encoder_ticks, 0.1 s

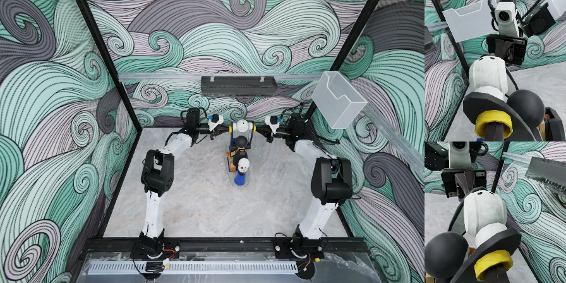R joints -1 110 80 12 -71 -32, 477 -155 262, 33 94 -9, 92 -30 27, 0. L joints -18 124 100 11 66 25, 470 -15 261, 8 -99 -8, -97 -6 -24, 0. Camera -138 68 869, 66 -1 -75, 0 -100 0
2037,3295,2960,2181,1236,1683,0,1841,3459,3189,2178,2800,2335,0

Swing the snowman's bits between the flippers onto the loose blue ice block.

2049,3372,3019,2180,1230,1680,0,1850,3536,3254,2190,2799,2334,0
